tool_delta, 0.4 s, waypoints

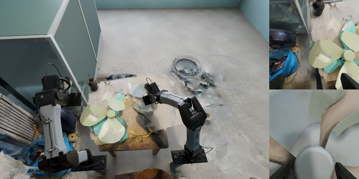R 101 952 561, -19 88 44, 92 0 39, 74. L -348 682 396, -4 88 47, 100 0 7, 92. Camera 987, -1 83 56, 100 1 0

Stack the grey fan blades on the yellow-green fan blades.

R504499498500501500444 L500500500
